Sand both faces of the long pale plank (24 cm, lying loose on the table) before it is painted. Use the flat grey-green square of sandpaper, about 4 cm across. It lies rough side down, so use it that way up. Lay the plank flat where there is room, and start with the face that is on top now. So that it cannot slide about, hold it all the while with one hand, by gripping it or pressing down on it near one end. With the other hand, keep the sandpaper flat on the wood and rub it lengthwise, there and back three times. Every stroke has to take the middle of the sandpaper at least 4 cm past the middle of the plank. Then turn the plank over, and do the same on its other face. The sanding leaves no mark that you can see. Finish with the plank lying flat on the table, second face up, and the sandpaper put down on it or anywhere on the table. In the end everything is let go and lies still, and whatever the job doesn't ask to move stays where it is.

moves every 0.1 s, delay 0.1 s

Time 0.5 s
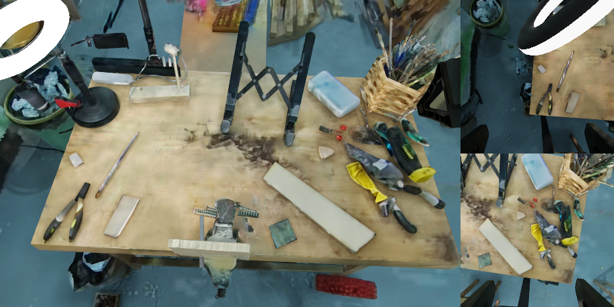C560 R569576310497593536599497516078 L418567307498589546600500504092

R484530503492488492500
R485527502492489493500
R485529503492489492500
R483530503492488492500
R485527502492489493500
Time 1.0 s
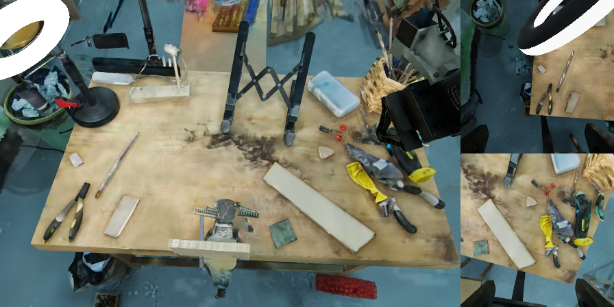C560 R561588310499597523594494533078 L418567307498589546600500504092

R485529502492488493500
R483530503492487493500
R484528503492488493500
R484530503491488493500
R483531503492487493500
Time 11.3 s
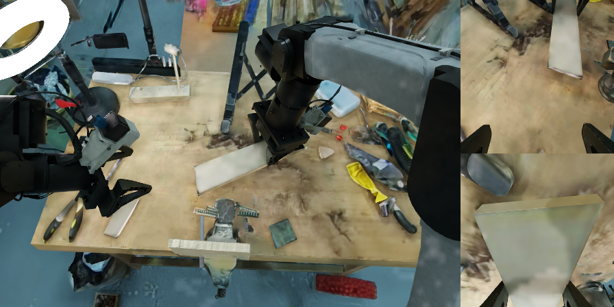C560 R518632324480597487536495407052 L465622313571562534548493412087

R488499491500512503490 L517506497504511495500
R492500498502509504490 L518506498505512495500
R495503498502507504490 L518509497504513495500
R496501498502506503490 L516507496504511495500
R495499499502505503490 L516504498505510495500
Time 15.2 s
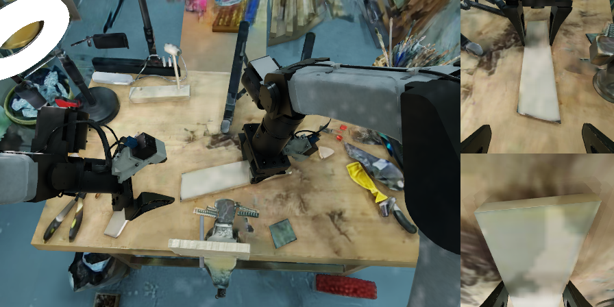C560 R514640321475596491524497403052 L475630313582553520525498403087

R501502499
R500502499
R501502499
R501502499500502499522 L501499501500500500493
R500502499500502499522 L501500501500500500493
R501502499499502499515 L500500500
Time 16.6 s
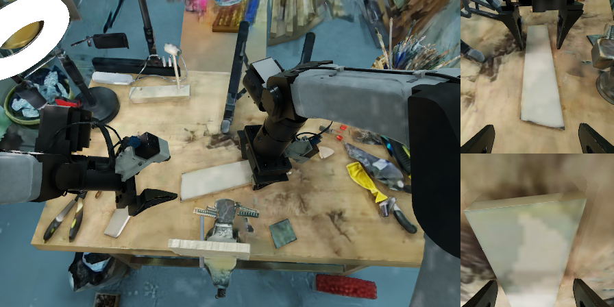C560 R515638318474596493525500403073 L478629315583551521523503403080

R525480479508496505500 L506511500497497500500
R524492480504496503500 L503512497496496501500
R519496474502495503500 L503515494495496502500
R514493473503495504500 L503515494495497502500
R511491473503495504500 L503516494494497502500
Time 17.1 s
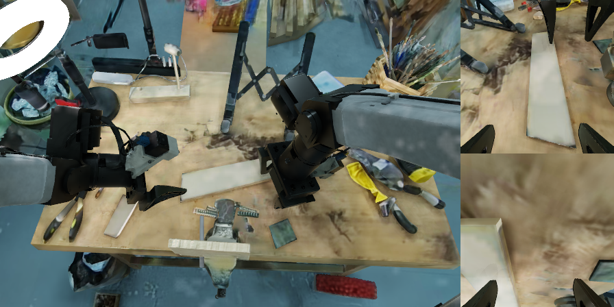C560 R525637306473596495531504405073 L481630317584549523523507403080

R505489486504497504500 L500515494494497502500
R502490489503498504500 L499513494495496502500
R500490489503498504500 L499512494496496502500
R499490486503498504500 L499513494495497502500
R498490488503498504500 L499513493495497502500
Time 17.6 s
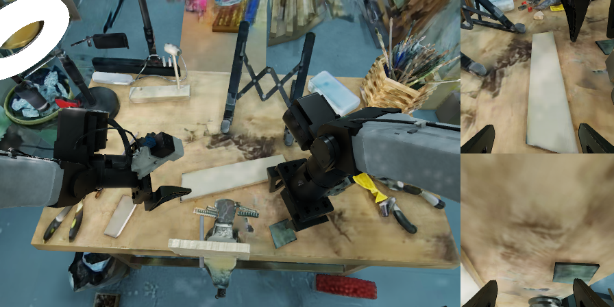C560 R528637298472596494534504406073 L483631317584548524523507403080

R497490491503499504500 L498513494495497502500
R496491492502499504500 L498511494496497502500
R495491493502499504500 L498512494495497502500
R495491493502499504500 L498512494495497502500
R496491493502499504500 L498512493495497502500
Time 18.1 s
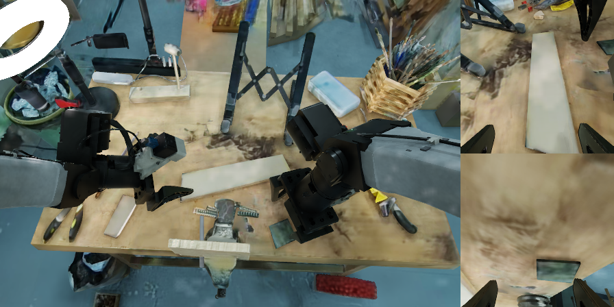C560 R529637294472596494536504407073 L484632318584548524524507403080

R496491495503499504500 L498511494496497502500
R495491497503500504500 L497511493496497502500
R495491500502500504500 L496512493495497502500
R495491501502500504500 L496512493495497502500
R495491501502500503500 L496511493495497502500
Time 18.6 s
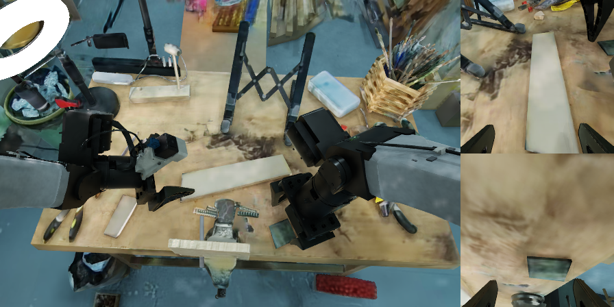C560 R529637292472596494536505407074 L484632318584548524524507403080

R496491501502500503500 L496511493495497502500
R496491502502500503500 L496511493495497502500
R496491502502501503500 L496510493495497502500
R496491502502501503500 L496510493495498503500
R496491502502501503500 L496511493495498503500
R496491502502501503500 L496510494496498502500
R496491502502501503500 L496509495497498502500
R496492501502500503500 L497509495497498502500
R497495501 L497509495497498502500
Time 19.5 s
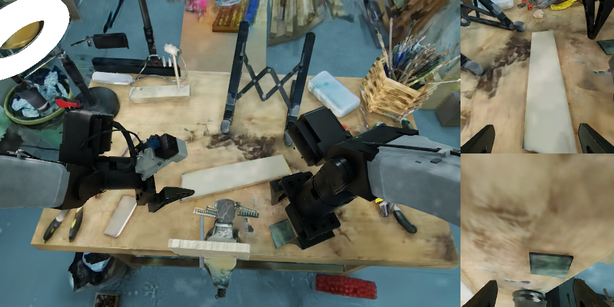C560 R528635293470595496536507407074 L484632317584548524524506403080

R498497500 L496509495497498502500
L496509495497498502500
L496509494497498502500
L497509494497498502500
L497509494497498502500
L496509494496498502500
L496509494496498502500
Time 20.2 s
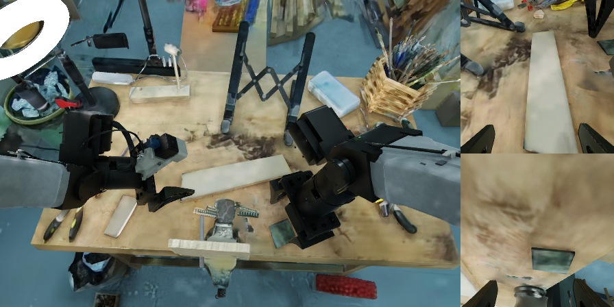C560 R527635293469595496536508407074 L484632317584548524524506403080

L496509494496498502500
L496509494496498502500
L496509494496498502500
L496509494496498502500
L496509494496498502500
L497512493496498503500
L498512493496498503500
L499511495496498502500
L500510495496499502500
L500510495496499502500
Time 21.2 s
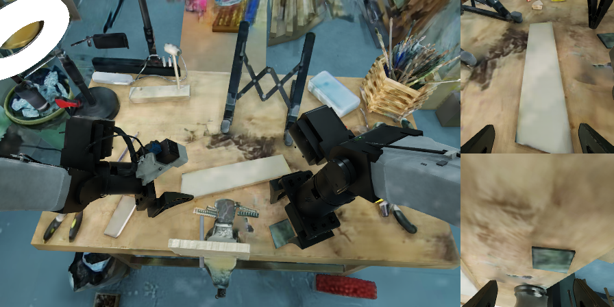C560 R527635293469595496536508407074 L483636315583551523525503403080

L500509495497499501500
L500509495496499501500
L501510495496499501500
L501507496497499501500
L501508496497499501500
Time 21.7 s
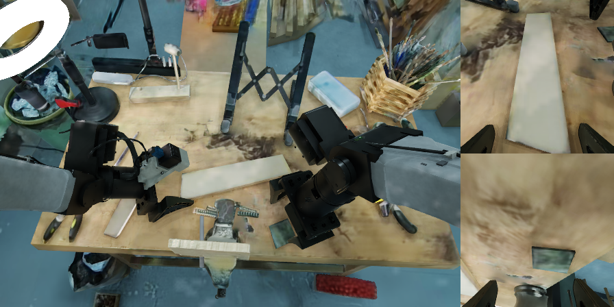C560 R527635293469595496536508407074 L483639314582554521526499403080

L500508497497499501500
L500507497
L500508496497500501500
L500500500500500500500
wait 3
R501502499499500500492
R502505498498500499492
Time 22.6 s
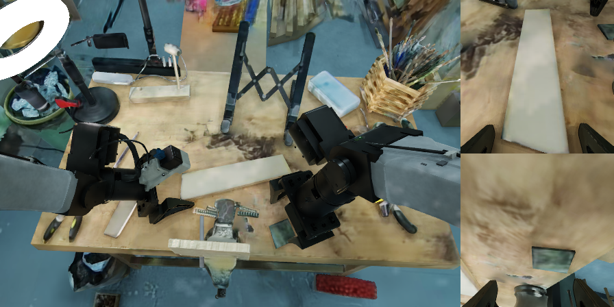C560 R527635293469595496536508407070 L483640314582554521526498403080

R502508496497500498500
R503508495496500498500
R504511494495500498500
R504513493494500497500
R505515492494499497500
R504513493495499498500
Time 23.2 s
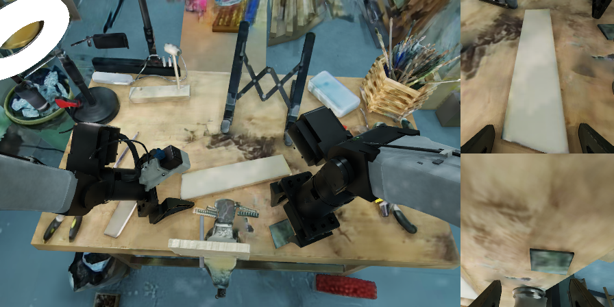C560 R528636292470595494536506407066 L483640314582554521526498403080

R504513493495500497500
R505515491493500497500
R505515491494500497500
R505515492494499497500
R506515491493499497500
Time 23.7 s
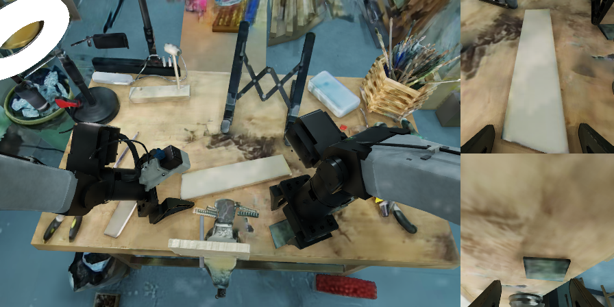C560 R528638291471595491536503407066 L483640314582554521526498403080

R506514491493500497500
R505514492494500497500
R505514491494499497500
R505513492494499497500
R505514492494500497500
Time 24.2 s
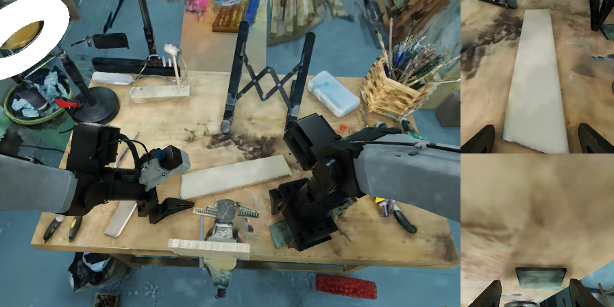C560 R529640290473595487536498407066 L483640314582554521526498403080

R505514491494500497500
R500500500500500500500
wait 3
R500501500500500500463 L500500500500500500465
R500501500500500500463 L500500500500500500465
R500501500500500500482 L500500500500500500484
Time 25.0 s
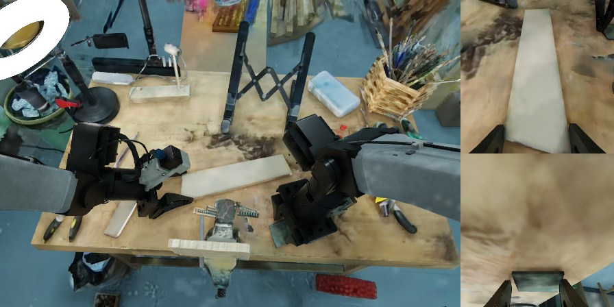C560 R529641290473595487536498407041 L483640314582554521526498403058

R500501499500500500488 L500500500500500500488
R500501499500500500488 L500500500500500500488
R501501499499500500488 L500501500500500500488
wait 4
R501489503
R502477505
R497476523502500500490
R492479542506501501490
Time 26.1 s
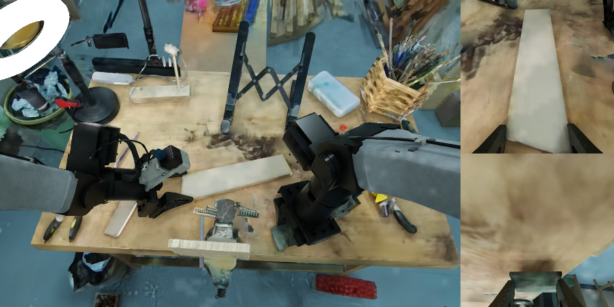C560 R529636290474595484537494407041 L483640314582554521526498403058

R492487546505501500490
R495499543502501498490
R495504542
R496506542501501497490
R499505531501501497490
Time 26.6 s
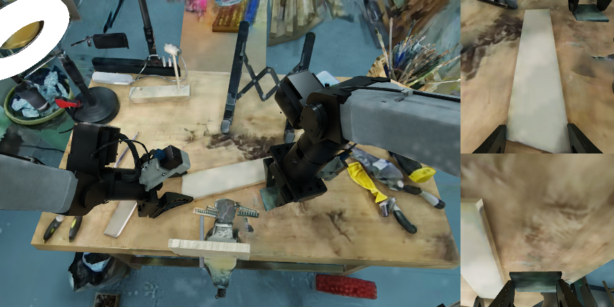C560 R523633309472595489535499406041 L483640314582554521526498403058

R501505527502501497490
R502505525501501497490
R502506526501501496490
R503507522501501496490
R504506519501501496490
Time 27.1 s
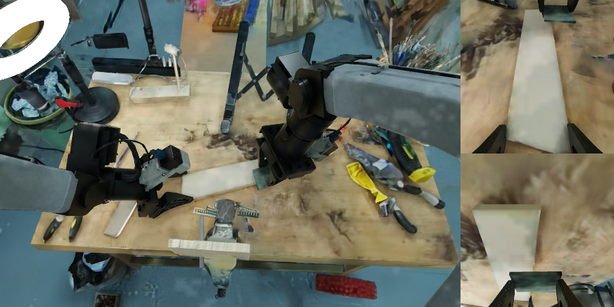C560 R521633317472596491534501406041 L483640314582554521526498403058

R505506516501501496490
R505506515501501497490
R506506514500501497490
R505506514500501497490
R505506515500501496490
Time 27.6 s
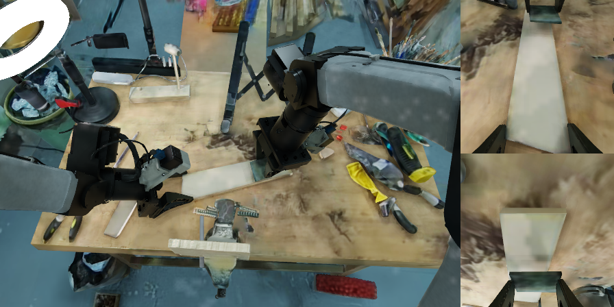C560 R520633321472596491533501406041 L483640314582554521526498403058

R505506512500501496490
R506507509500501497490
R507507506500501497490
R507507506500501497490
R507507505500501497490
R507507505500501497490
R507507505500501497490
R507507505500501497490
R507507505500501497490
R508507505500501497490
R508507504500501497490
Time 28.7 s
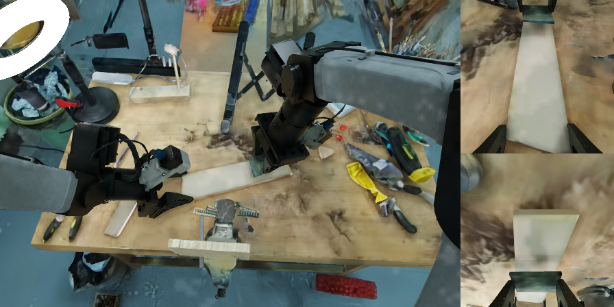C560 R520633322473596491533501406041 L483640314582554521526498403058

R506506504500500497490
R505505503
R505505503
R504505504
R504505504
R504505504
R504504504
R504504504
R503503504
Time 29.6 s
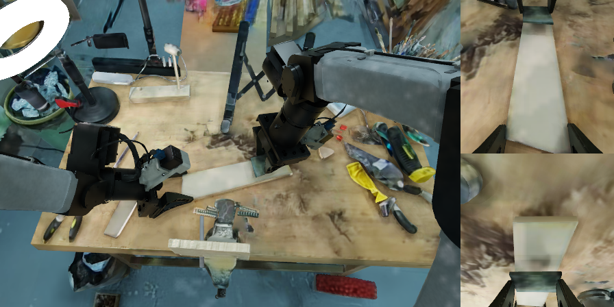C560 R521634323474596491533500406041 L483640314582554521526498403058

R503502504
R503502504
R502502503
R502501502
R502501502
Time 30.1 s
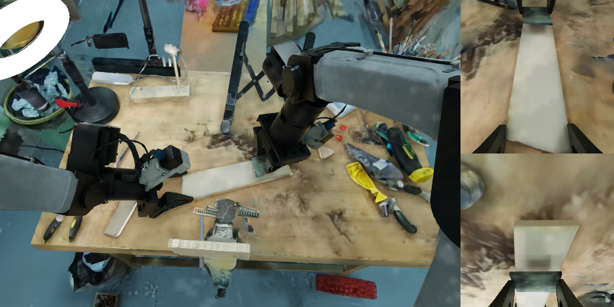C560 R521635323475596491533500406041 L483640314582554521526498403058

R501501502
R503507501498500498490
R504515499496500498490
R505519498495500497490
R505519496495500497490
R504515497497500498490
R504514497497500498490
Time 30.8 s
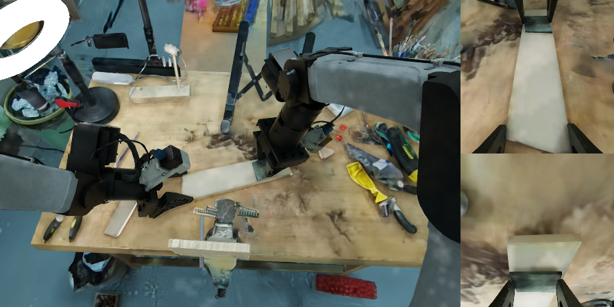C560 R522638323476596488533496406041 L483640314582554521526498403058

R492514491496500498490
R479514486496500497490
R467513484497501497490
R456512480497500497490
R456514479496501497490
R457513480496502497490
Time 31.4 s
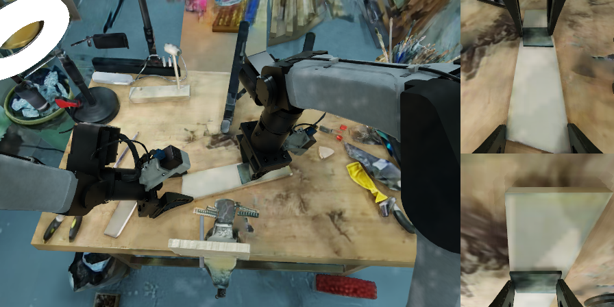C560 R510638320478597488535496406041 L483640314582554521526498403058

R457512482496503497490
R457513481496503497490
R462513481496502497490
R468514482496502497490
R475512483496502498490
